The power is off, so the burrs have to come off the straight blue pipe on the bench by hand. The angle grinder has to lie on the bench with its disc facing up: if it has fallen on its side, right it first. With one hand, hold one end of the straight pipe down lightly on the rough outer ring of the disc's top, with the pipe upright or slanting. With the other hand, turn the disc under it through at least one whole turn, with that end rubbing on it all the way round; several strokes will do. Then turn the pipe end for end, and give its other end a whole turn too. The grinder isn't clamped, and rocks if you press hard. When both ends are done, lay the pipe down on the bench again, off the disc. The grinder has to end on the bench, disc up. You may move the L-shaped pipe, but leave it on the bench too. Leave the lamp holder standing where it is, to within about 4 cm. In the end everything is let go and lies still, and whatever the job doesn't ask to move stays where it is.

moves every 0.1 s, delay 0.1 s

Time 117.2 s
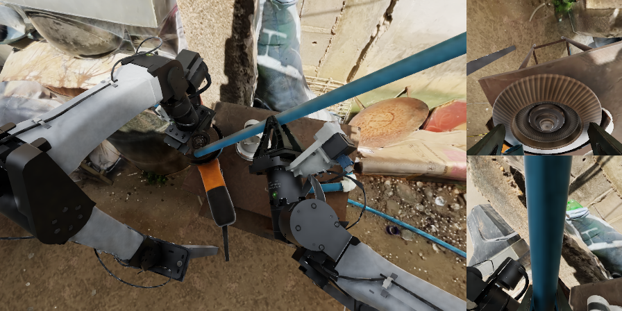C566 R506584303494487599568572514020 L457630318500600498558501582086

L498510496496576501500
L498510495495574501500
L498510495495570501500
L498510495496549501500
L498510495496530501500
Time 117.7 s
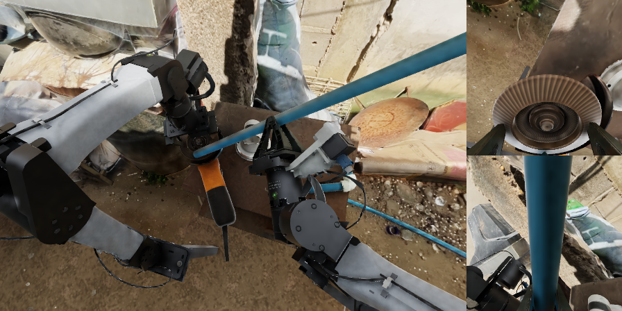C566 R506584303494487599568572514020 L457630319499600498599501514086

L499495497498516501500
L500483499499508500500
L501474502501505499500
L504474507504503498500
L505478511506478498500
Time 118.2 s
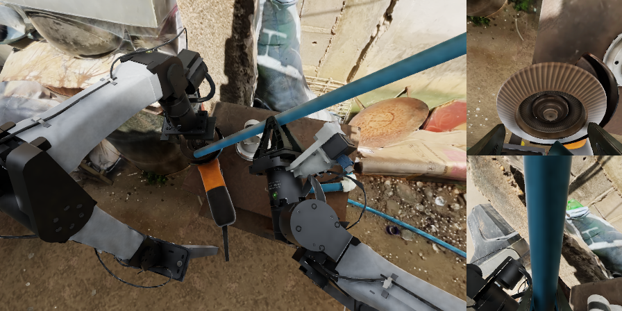C566 R506584303494487599568572514020 L456628317497600494600503495086

L504484508505453498500
L503486507505433498500
L503487507505423498500
L503487507505425498500
L503487507505430498500
